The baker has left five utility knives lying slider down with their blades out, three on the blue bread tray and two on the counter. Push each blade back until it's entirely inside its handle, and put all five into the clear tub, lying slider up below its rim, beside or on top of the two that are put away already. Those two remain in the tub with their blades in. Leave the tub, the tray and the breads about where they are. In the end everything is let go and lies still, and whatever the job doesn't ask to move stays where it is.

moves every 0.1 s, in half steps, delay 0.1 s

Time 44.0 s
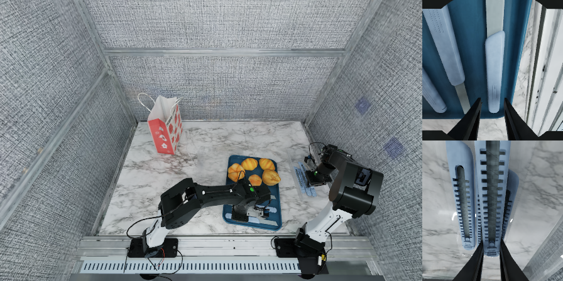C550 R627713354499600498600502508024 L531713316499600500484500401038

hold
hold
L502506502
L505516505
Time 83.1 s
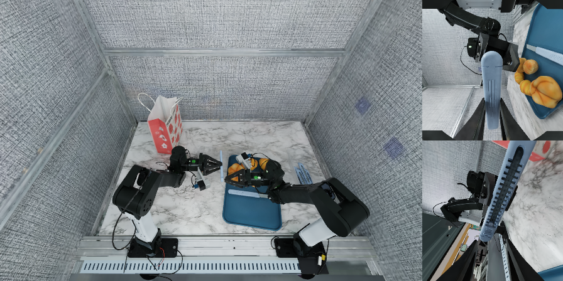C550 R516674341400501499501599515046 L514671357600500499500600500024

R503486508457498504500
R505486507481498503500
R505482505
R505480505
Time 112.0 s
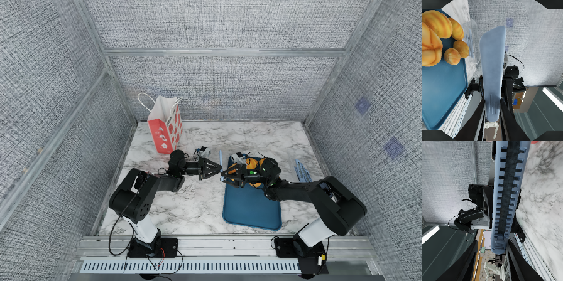C550 R511669341400498497498600500046 L513671352600500497501400501023

R489520509495502495500
R491520507495502495460
R491518505495502495460
R493506505500500500475
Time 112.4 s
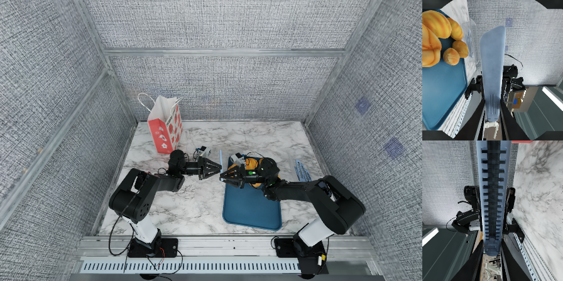C550 R511671342400500497500600497025 L513671352600500497500400501023

R493502505502500500477
R493502505502500500477
R494502503500500500477
R495502503 L501502496500502500523
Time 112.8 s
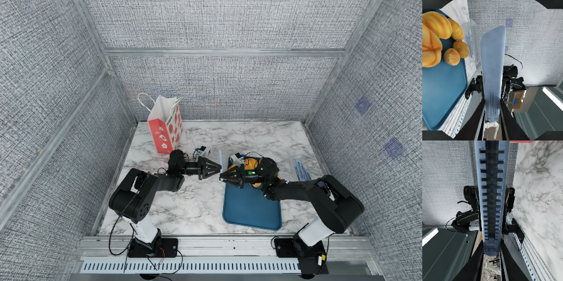C550 R510671342400500497500600497024 L513671353600500497500400501023

L499502494500504500523
R514504504500506498490 L483502490500506500521
R536510505498512498490 L467500487500508500500
R582532505496530487490 L433498487502508500500
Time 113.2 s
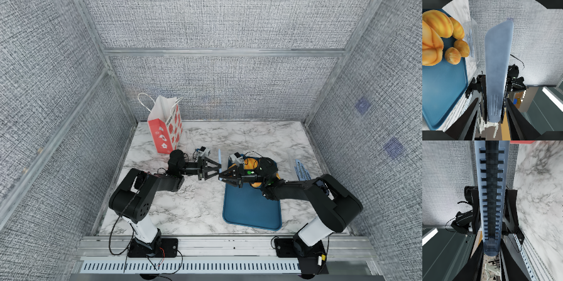C550 R510671342400500498500600498024 L512672352600501496501400502046

R624552507493544479490 L402492492504506499500
R651554503499558464490 L408484497508502497500
R654558499503562450490 L430478498510500497500
R651570491501558436490 L467478491512504498500
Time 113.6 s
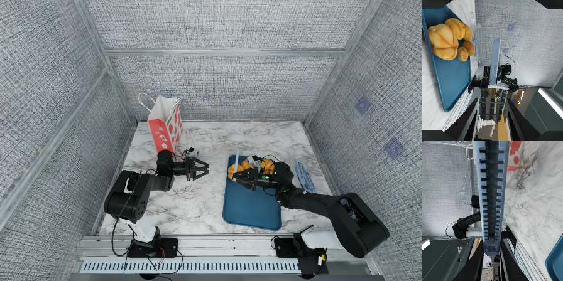C550 R528673344403507522508600501024 L498674354600501499501400507046

R649592486492556424490 L486480488512504498500
R652616483478550412490 L494484487510504497500
R652614479473544405490 L495484491510502499500
R653598473469532403490 L495482495512502500500
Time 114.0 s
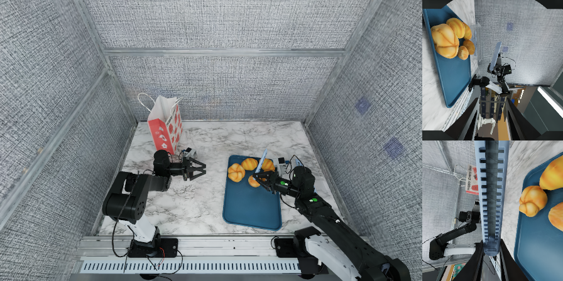C550 R553677346425537556544590500024 L496673353600501497501400506046

R653588463465524400490 L494482497512502500500
R651582457457510403490 L496482499510502497500
R650574454448502406490 L498488502506500499500
R648570454439490413490 L500492502
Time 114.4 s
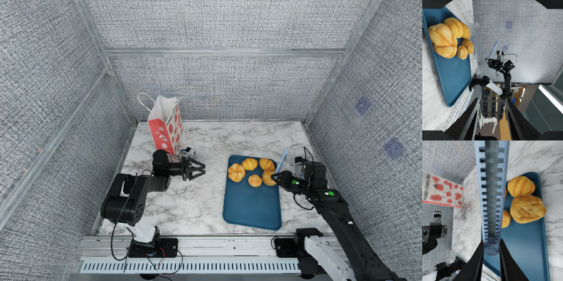C550 R577683347460571558579558483024 L495671352600500496500400502046

R642562451434480420490 L499496504
R638550451429470432490 L499498504
R634544452423466443490 L500498502
R617532456429466460490 L502498502
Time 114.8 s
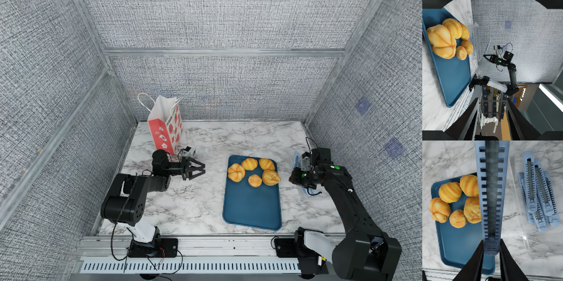C550 R597689348486593534595522477024 L495671352600500497500400502046

R599528459433468473490
R566520461449478487490
R539514467462488497490
R513506463473494502490
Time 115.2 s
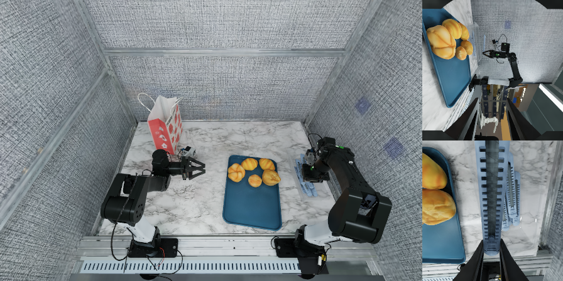C550 R614693350501600507599500488024 L495671353600500497500400502046

R499502464481498505490
R493502461485502506490
R491502462485504508490
R491502464487506508490
